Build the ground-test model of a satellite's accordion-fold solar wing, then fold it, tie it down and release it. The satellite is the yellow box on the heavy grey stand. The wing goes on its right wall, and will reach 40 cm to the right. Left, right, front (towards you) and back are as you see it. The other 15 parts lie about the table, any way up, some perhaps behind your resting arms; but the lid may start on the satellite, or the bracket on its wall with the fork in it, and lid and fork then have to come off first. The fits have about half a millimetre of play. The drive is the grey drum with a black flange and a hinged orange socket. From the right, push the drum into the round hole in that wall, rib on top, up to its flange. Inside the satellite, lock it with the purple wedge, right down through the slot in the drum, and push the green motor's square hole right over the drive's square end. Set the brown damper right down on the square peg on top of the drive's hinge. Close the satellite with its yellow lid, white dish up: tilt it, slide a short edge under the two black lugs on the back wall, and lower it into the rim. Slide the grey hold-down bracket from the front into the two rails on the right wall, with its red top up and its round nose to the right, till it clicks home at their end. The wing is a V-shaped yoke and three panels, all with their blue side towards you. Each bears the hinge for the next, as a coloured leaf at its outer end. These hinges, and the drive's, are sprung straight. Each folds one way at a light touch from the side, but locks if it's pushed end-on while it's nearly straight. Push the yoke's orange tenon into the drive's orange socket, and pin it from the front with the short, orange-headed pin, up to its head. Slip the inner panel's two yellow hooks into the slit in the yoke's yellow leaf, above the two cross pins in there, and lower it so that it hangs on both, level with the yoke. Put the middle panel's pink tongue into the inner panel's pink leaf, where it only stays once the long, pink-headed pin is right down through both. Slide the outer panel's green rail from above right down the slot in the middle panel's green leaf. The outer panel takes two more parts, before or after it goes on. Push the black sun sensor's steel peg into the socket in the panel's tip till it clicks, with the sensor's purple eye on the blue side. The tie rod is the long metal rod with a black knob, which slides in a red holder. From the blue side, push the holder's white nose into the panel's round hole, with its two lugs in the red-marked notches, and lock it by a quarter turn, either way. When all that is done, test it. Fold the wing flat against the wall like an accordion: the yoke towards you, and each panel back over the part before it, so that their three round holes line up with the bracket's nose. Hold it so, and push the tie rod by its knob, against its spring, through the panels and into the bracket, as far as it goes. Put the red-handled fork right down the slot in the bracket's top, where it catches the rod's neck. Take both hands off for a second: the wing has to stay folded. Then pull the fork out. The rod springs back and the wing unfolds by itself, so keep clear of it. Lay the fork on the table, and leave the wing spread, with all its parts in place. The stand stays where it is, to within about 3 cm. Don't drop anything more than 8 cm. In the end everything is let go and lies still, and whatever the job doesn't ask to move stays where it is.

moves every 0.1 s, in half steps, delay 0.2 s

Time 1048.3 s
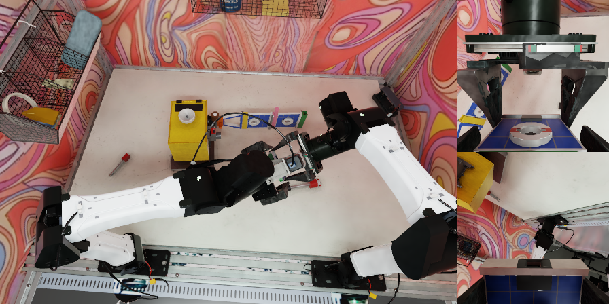C562 R532659325420559491538539416077 L532652322566552555539538416091

hold
hold
L500498500502502499460
L500498500502502499460
L500498500500500500460
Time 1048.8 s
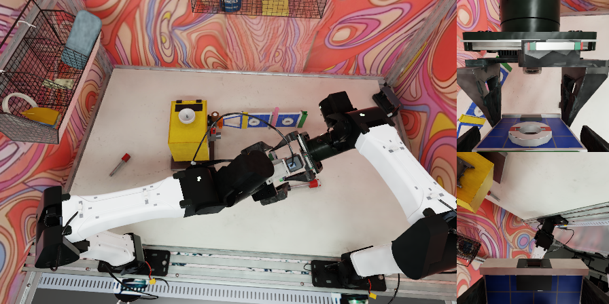C562 R532659325420559491538539416077 L531652322565552555539538416084

L499498498500500500460
L499498498500500500460
hold
hold
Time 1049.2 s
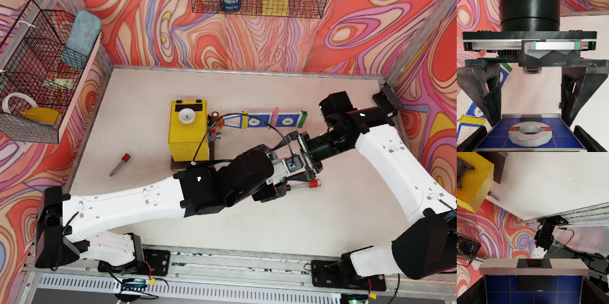C562 R532659325420559491538539416077 L532652322566552555539538416078

hold
hold
R499500498498500501515
R499500498498500501515
R499500498498500501514
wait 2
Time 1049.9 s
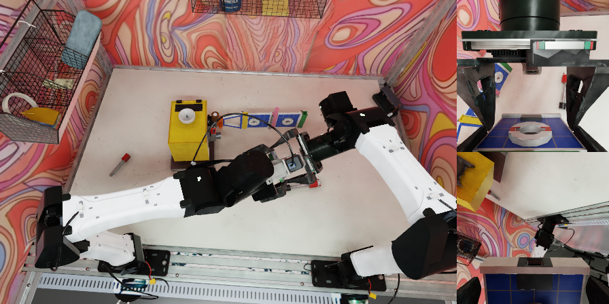C562 R532659325419558491538539416091 L532652322566552555539538416078

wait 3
L502496499
hold
hold
L502496499
L502496499
L500496500
L500496500
L500496500
L500496500
L500496500
L500496500
R512494503 L500496500
R525486504
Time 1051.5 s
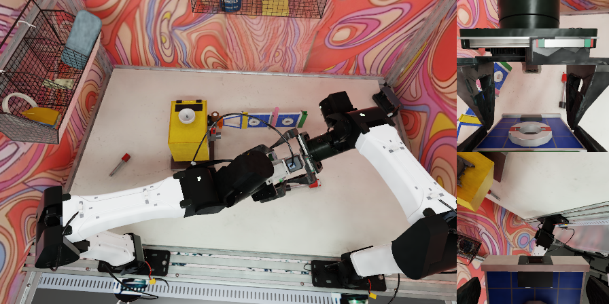C562 R532659325419558491538539416091 L531652322565553555539538416078

R539472506499500498500 L500496500
R549460509
R534468505 L500496500
R519482496
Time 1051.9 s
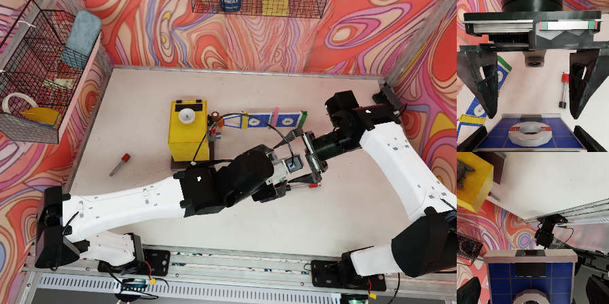C562 R536657325420559491537538415091 L531652322565553555539538416078

R504494492
R502496499
R500494503
R501494504
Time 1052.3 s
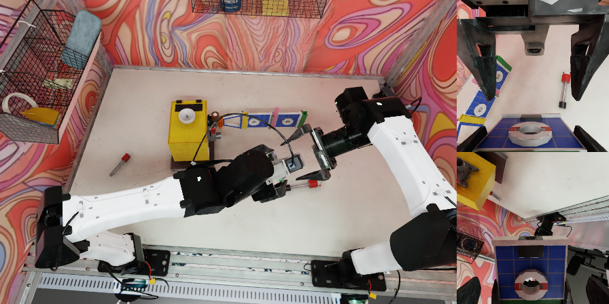C562 R539655325420559491538537415091 L531652322565553555539538416078

R499494506
R500494507
R500494507
R500494507
R500494507
R500494507
R500494507
R500496507
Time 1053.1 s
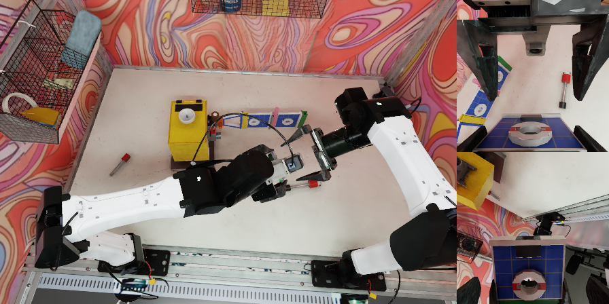C562 R539655325420559490538537415091 L531652322565552555539538416078

R501496504
hold
hold
hold
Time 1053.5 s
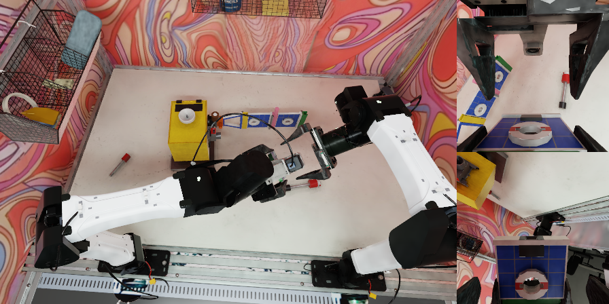C562 R539654325420559490539538416091 L531652322565552555539538416078

R496504505508494497460
R494510509516488495460
R492520516526478491478 L480504520496492501490
R493526520533472488500 L457508539488486501490
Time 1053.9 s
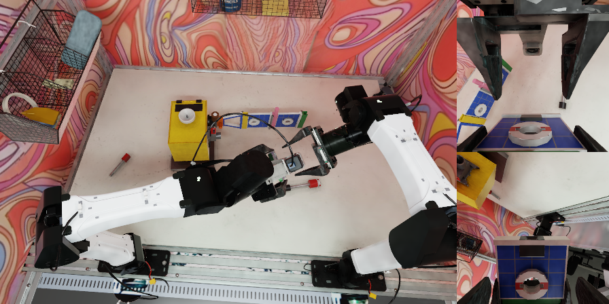C562 R539654326420559490539539417062 L531652322565552555539538416078

R491526522536470488500 L435510553482478503490
R493524520536470488500 L421516558478472504490
R494522519534474489500 L426520547478474504490
R493522520533474488500 L424524539475474503490
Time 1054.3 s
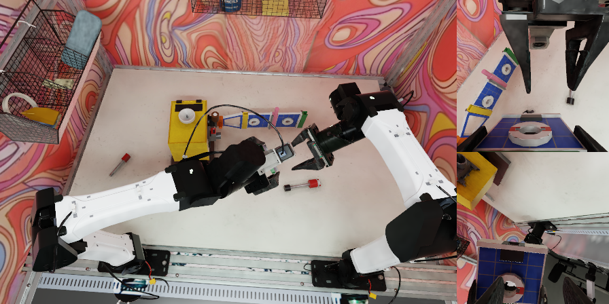C562 R539658328424564488550546427051 L525652328561555557545535418078

R493522520533472488500 L420524537475472503490
R491520522532474489500 L422524533475474503490
R492522523532472489500 L420524529474472502490
R492522523532472489500 L416524524474470502490
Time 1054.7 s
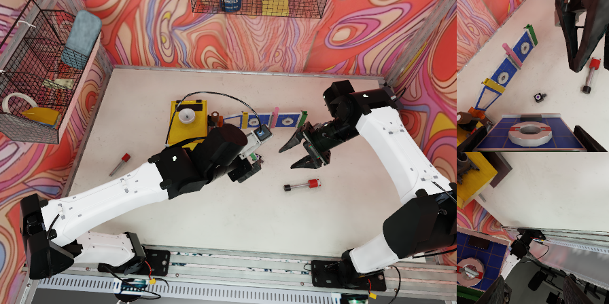C562 R538660330429570488561552440051 L513653336552561560557528423078

R492520523530472490500 L424522519476474501490
R492520523532472489500 L421522514473472500490
R491522524533470488500 L417522512473470500490
R492520523530472490500 L426522507476472501490
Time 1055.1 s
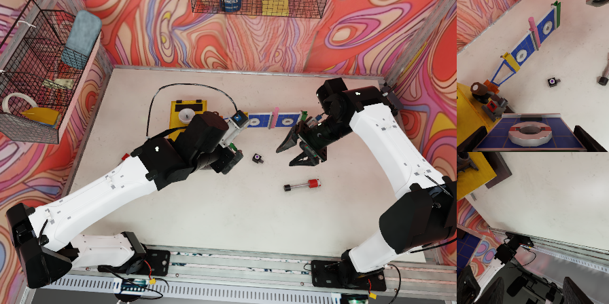C562 R538663333434574488570555455051 L500654341543567561568520429078

R492520526532470489500 L421524501474470499490
R491522529533468488500 L418524496472470499490
R491518524530472490500 L429524495474474499490
R487520527532470489500 L428524491474472499490
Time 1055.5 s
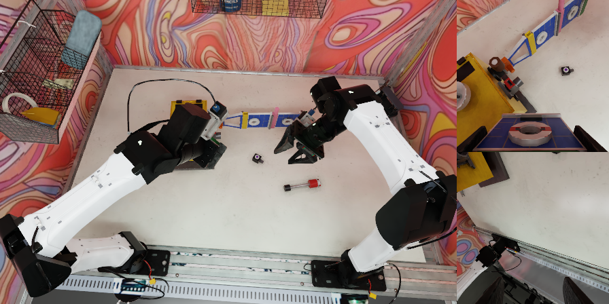C562 R537666335440579489578556471051 L488655343535572560578512439078

R490522530533466488500 L429524485473472497490
R486528535538462487500 L429524485475470496490
R486536538539458486500 L434520484475472496490
R486542538538458484500 L461520484480482497490
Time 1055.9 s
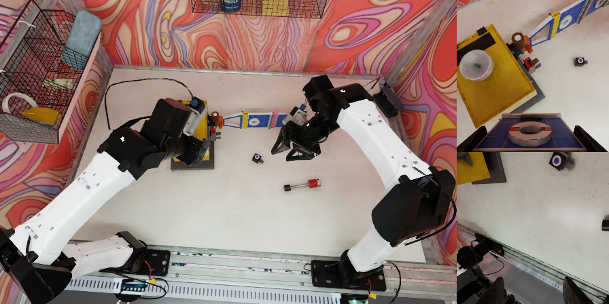C562 R536669338446583490584554490051 L477656343528577557587505450078

R484546539538456484500 L479520488484490499490
R484548539538456484500 L493518490488496501490
R484546542538456484500 L494516492491496502490
R484548539538456484500 L494514495494496502490
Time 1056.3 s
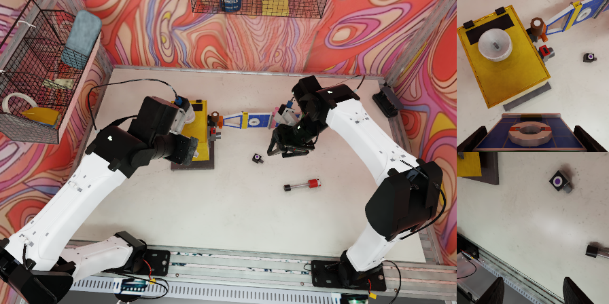C562 R535675342453588492587547515051 L471657342525580555591501458078

R484550539537454483500 L495514496494496502490
R484552536537454483500 L495514496494498502490
R485556533534454482500 L496514498494498502490
R484558532533456481500 L495514496494498502490
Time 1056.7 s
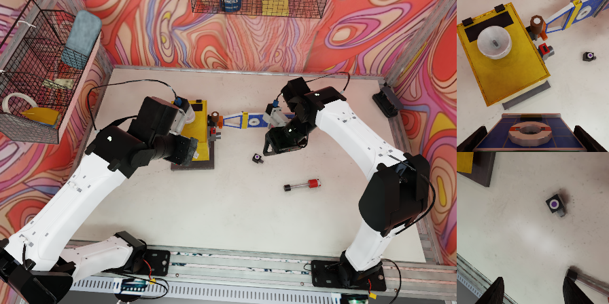C562 R533681347461592498584537541051 L471657341525580554591500459078

R484556532531456482500 L495514496494498502490
R484556532532456479500 L496514498494498502490
R487554532532454479500 L496514498494498502490
R485554531529458479500 L496514498494498502490
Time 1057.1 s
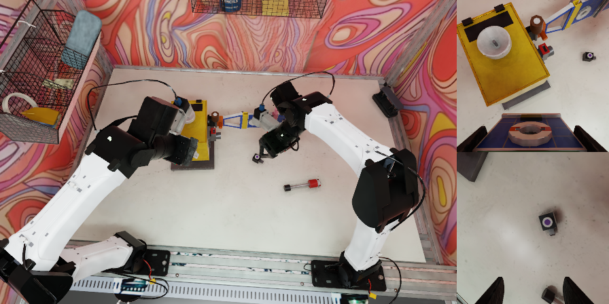C562 R531687351469595503575523562051 L471657341525580554591500458078

R486552528526462481500 L495514496494498502490
R488542521519472486500 L495514496494498502490
R489538516516480491500 L494514499495498504490
R491534512511488494500 L494512499495498504490
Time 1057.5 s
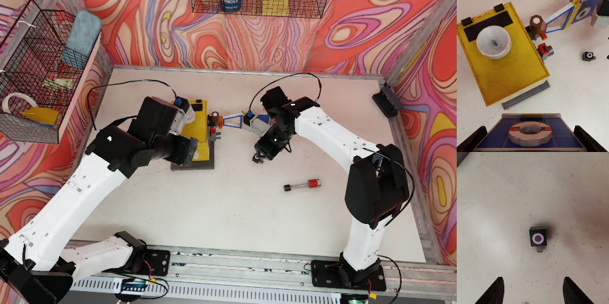C562 R529694355476597509562508578051 L471657341525581554591500458078

R490534507508492497500 L494514499495498504490
R489534506505494496500 L494512499495498504490
R488534504505494496500 L494512499495498504490
R487534502505494496500 L494512499495498504490
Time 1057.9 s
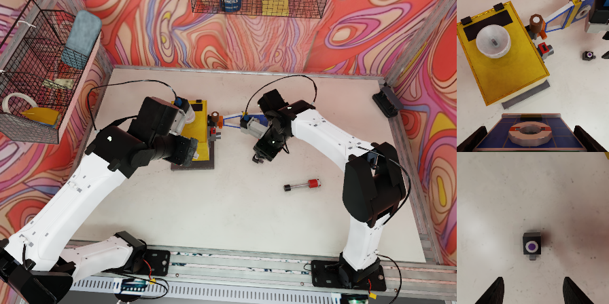C562 R529697356478597512557503582051 L471657341525581554591500458078

R488530501503496498500 L496512501
R490526500 L496512501
R493520500 L496510501
R492518499 L496510501
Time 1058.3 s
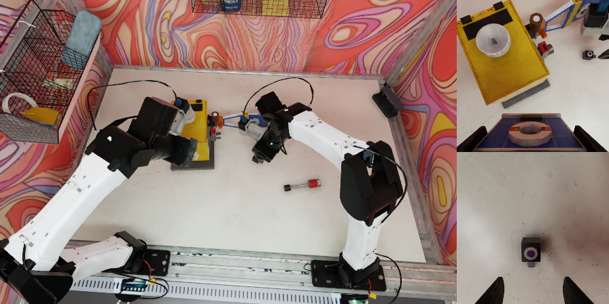C562 R528699357479597512556501583051 L471657341525581553591500458078

R493518498 L497510502
R493518498 L498510501
R493518498 L498510501
R493518498 L498510501
R493518498 L498510501
R493516498 L498510501
R493516498 L498510501
R495514496 L498508501
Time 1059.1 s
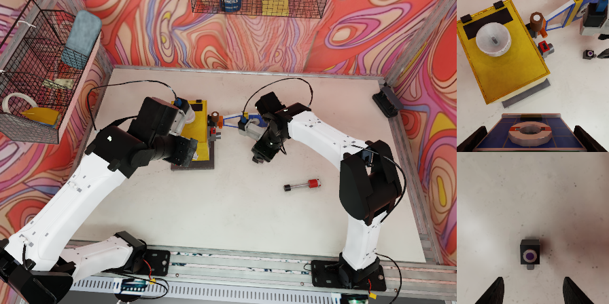C562 R528700357479597513555501583051 L470657341524581553591500458078

R495512496 L498506501
R496512495
R496512495
R496512495
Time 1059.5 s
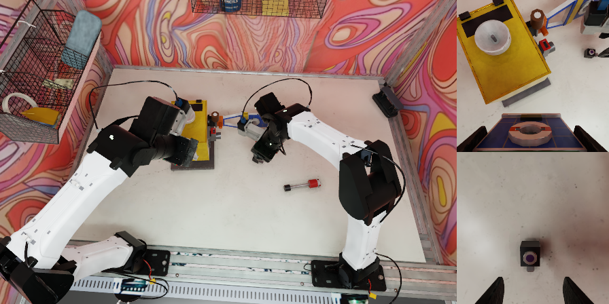C562 R528700357479597513555501583051 L470658341524582552591500459078

R495510496
R495510496
R496508498
R499508498
R499508498
R499508498
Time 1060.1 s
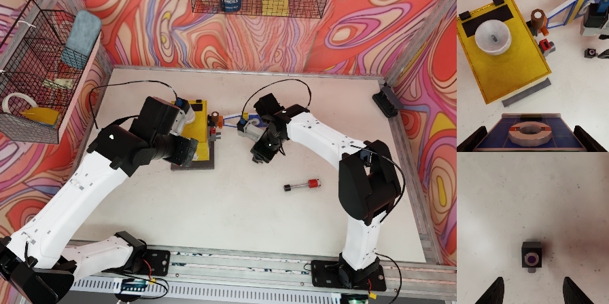C562 R527701357479597513555501584051 L470658341523582552591500459078

R499508498
R499508498
R499506498
R499504498
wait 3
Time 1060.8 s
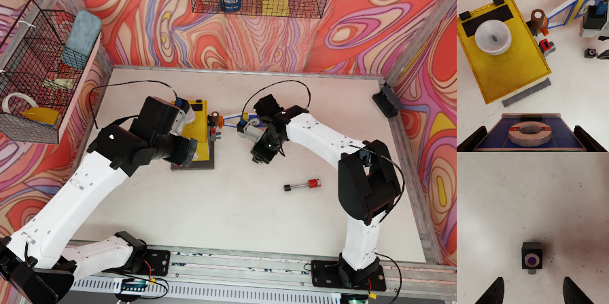C562 R527702357479597513555500584051 L470658341523582552591500459078

hold
R494512502
R490522503
R488532504
R491536504
R494526505
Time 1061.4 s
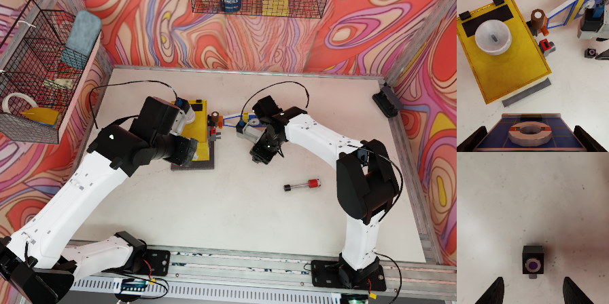C562 R526704357479597513554500584051 L470658341523582552591500459078

R494518509
R493514510
R493512508
R495514506
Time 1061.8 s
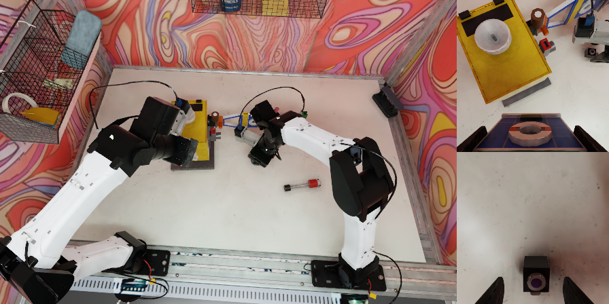C562 R526708357480597512554501584051 L470658341523582552591500459078

R495514504
R495514504
R497514502
R497508502
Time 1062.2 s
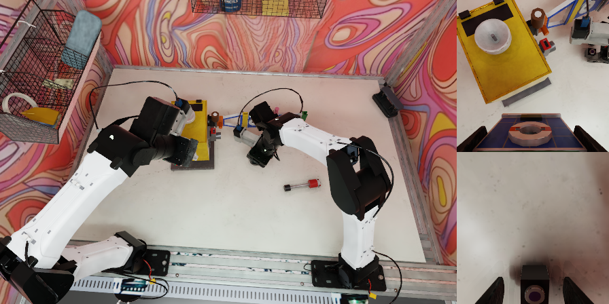C562 R525710358480597513554500584051 L470658341523582552591500459078

R497504502
R500502503
hold
R498502501500502503460
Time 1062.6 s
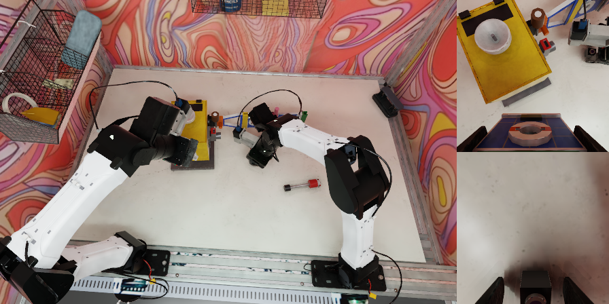C562 R524712358479597513554500584051 L470658341523582552591500459078

R500502500498502501460
R500502500498502501468
R500500500498502501480
R500500500498502501480
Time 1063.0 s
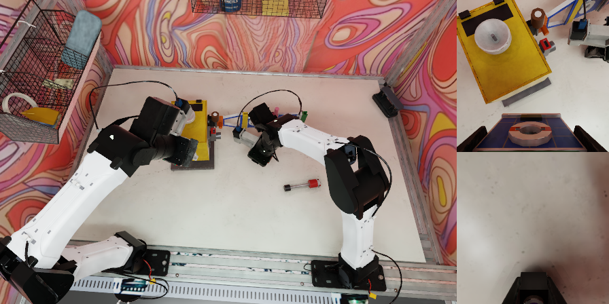C562 R524712358479597513554500584021 L470658341523582552591500459078

R500500500498502501480
hold
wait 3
R504486502 L498498501
R505470504 L498498501502498499490
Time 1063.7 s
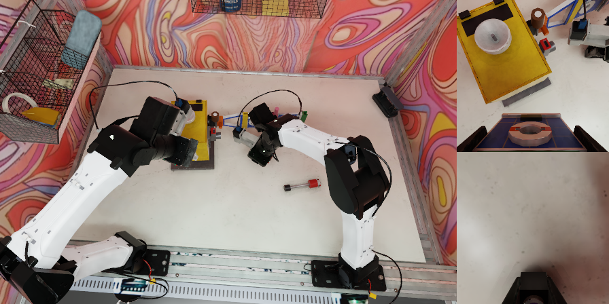C562 R524712358479597513555500584021 L470658341523582552591500459078

R505446504498506504490 L510490500508504501490
R501422504498510507490 L520482497517512503490
R503398508497522512490 L535466497528520504490
R509380508496532518490 L544454495538528504490
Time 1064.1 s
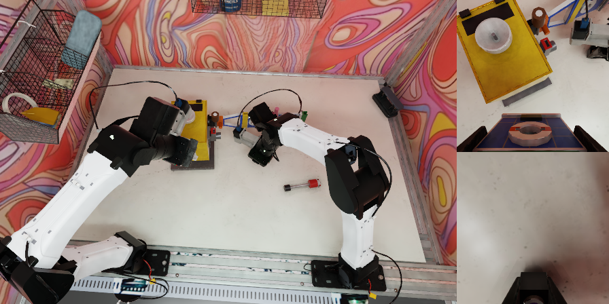C562 R525710357480597511555502583021 L470659341523582552591500459078

R509396506497526517490 L532456499532522503490
R511392502496532518490 L532452503537520503490
R510392497493536520490 L538450504540522503490
R514386495489542523490 L553454501547528503490
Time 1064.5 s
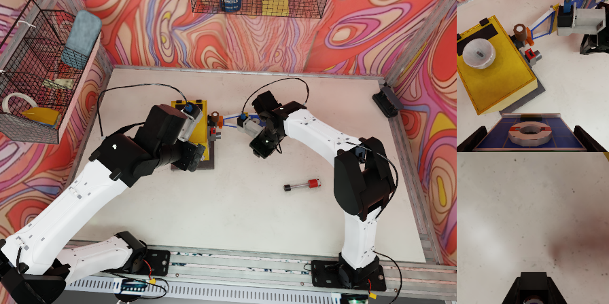C562 R525700359476597511565508576021 L476656339528576558586507449078

R515378497491546524490 L560452503551528502490
R515384497489548526490 L562458507554526500490
R511394494487548527490 L567458510556526498490
R508408494486546525490 L568456505556524496490
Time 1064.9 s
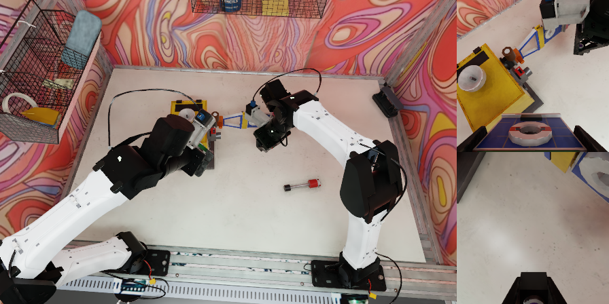C562 R527689359471595510578518560021 L484653338536567566577518439078

R508416494485546526490 L568448502558522492490
R506416495486546525490 L568440492561522488490
R506412495486546525490 L565436487562520487490
R506408498487546527490 L564434485560518483490
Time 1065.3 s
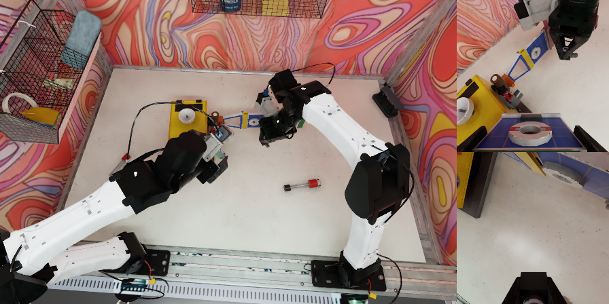C562 R528682359464593508587530538021 L494655337545553572567533434078

R506406498487546527490 L566430489560516481490
R508406497486546528490 L564430495555512480490
R508408494485544526490 L566432501552510479490
R507408492485544526490 L558438504545506480490
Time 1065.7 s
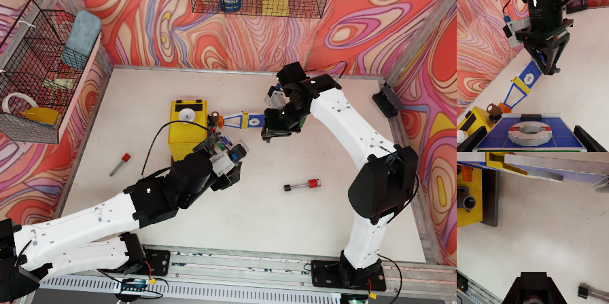C562 R529675359458590508590541514021 L504653333555534576560547435078

R506410491485544526490 L550442503539506482490
R500418490483544527490 L537442500533504481490
R496424491483544527490 L530446497529504481490
R487434492482542526490 L525454494525504484490
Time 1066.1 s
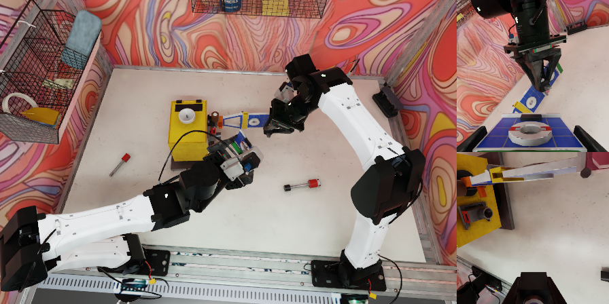C562 R530668359451587508586550489021 L512651334560519578559555441078

R480440493482540526490 L522462493521504487490
R478444494486536525490 L515464494516502488490
R478446497489532523490 L508468494513502491490
R481448494493528520490 L505472494508500491490
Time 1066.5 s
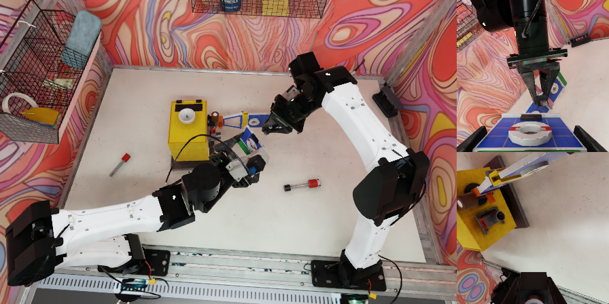C562 R528665358445583507576554464021 L516648335562510578560558445078

R484452492494524519490 L504478492507500492490
R484454485498516514490 L504480492505500494490
R484454482502510513490 L505480494506502495490
R485452479506506511490 L504482495505502496490
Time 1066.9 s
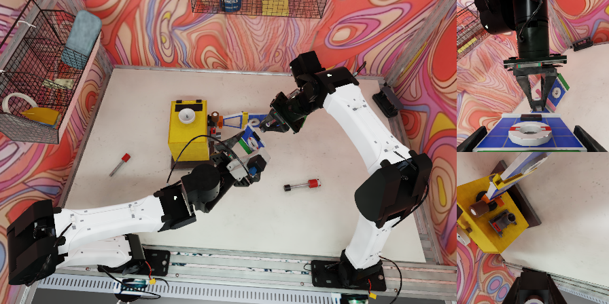C562 R526663358441580509566554448021 L516647335562507578561558446078

R490456483509502508490 L504482495505502496490
R491456484510500507490 L504482495504502495490
R493458483512500506490 L504482495504500495490
R493458480511498504490 L504482495504500495490
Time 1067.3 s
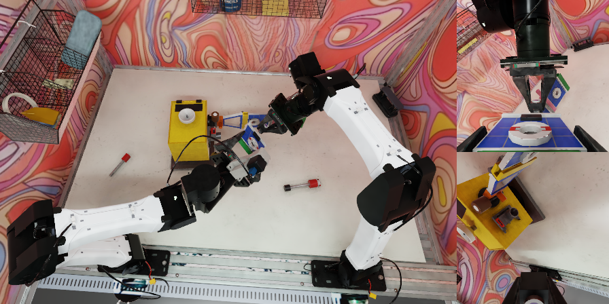C562 R525662356439579509562554444021 L516646335562506578561559447078

R494460482511498504490 L504482495505500496490
R496462488511498504490 L504482495505502496490
R498464491511498504490 L504482495505502496490
R500466493511498504490 L505482494504502495490
